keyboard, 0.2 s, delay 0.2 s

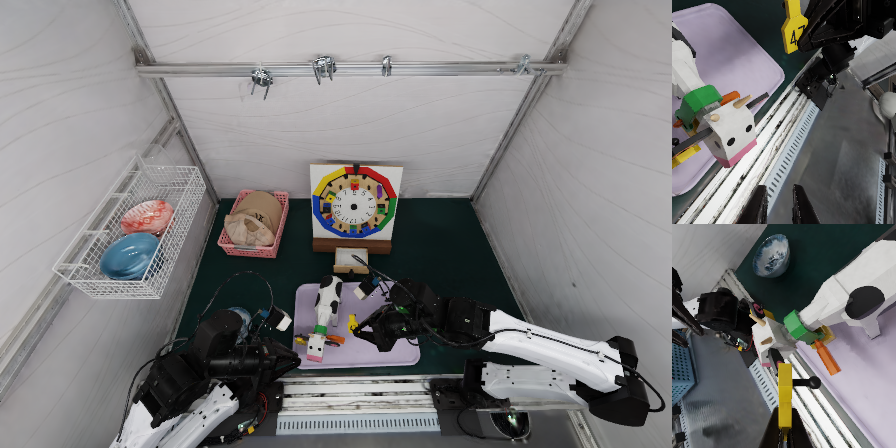R 54 651 216, -77 63 6, 51 55 67, 5. L -92 651 156, 84 52 14, 46 -55 -70, 14. Camera 881, 0 77 64, 100 0 0

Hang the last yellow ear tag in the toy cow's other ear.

R> a13 f16 s26 i11 q5 j6 x5 L> x1
